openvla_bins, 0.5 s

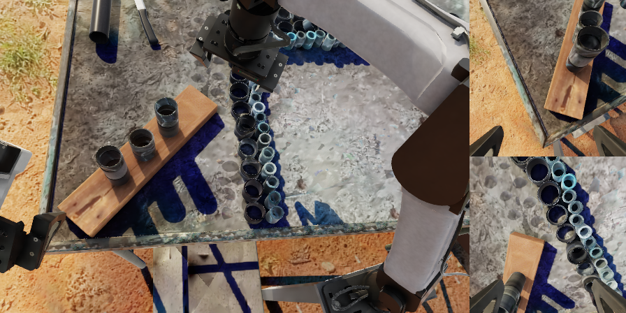R -1 -143 566, -15 22 96, 90 43 4, 92. L -287 68 456, 12 -22 97, 92 39 -2, 92. Camera 605, 13 -39 -91

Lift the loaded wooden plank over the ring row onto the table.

100 135 159 114 132 148 255 137 137 156 136 137 151 255
